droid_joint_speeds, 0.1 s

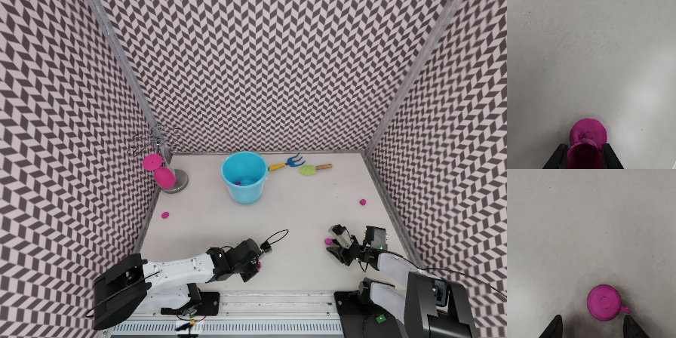R joints -14 65 9 -9 -40 -48, 202 -243 15, 46 54 -70, 71 -70 -6, 46. L joints -62 67 24 -15 -2 -2, 128 76 43, 26 -44 -86, -86 -51 0, 25. Camera -102 65 887, 64 2 -77, 0 -100 -2

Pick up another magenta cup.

[0.11, 0.19, -0.01, 0.27, 0.06, 0.11, 0.49, 0.03, 0.04, -0.04, 0.11, 0.03, 0.02, 0.80]
